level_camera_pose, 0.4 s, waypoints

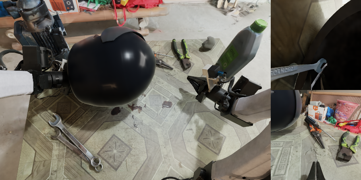R 268 485 362, -65 21 73, 72 -14 68, 0. L -137 511 351, 68 55 49, 41 -83 38, 15. Camera 552, 8 85 52, 100 -10 0
R567621341435521573572486568000 L466628338568555549541417538015

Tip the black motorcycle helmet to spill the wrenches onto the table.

L476628339571556543541418540016
